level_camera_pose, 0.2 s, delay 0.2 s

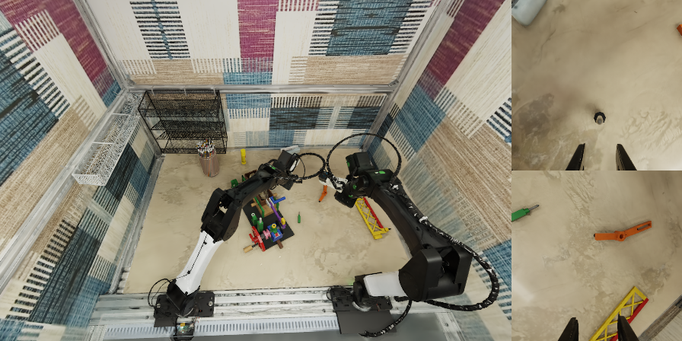R 319 704 443, -5 92 38, 54 -30 79, 32. L 142 797 586, 37 79 49, 78 2 -62, 25. Camera 889, 0 78 63, 100 0 0
R580676361495592538554470579032 L535699396537579549578502438025

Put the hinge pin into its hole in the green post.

L537705400536580548579501439024
